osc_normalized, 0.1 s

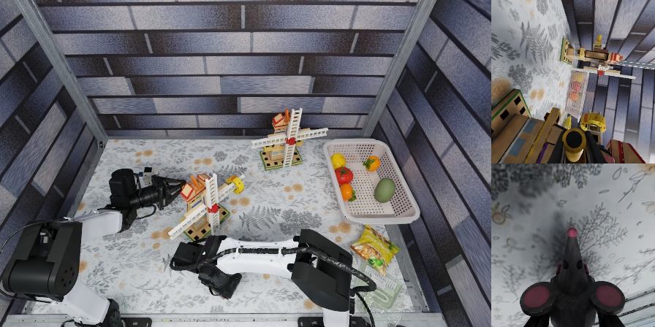R 110 7 39, 3 -2 -100, -50 -86 1, 41. L 391 147 144, 54 -81 -25, 20 -17 97, 18. Camera -120 -59 874, 64 0 -77, 0 -100 0

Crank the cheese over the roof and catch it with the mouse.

[0.009, -0.038, 0.093, 0.004, -0.016, 0.007, 1.00, 0.007, -0.006, 0.001, 0.000, 0.000, 0.000, 1.00]
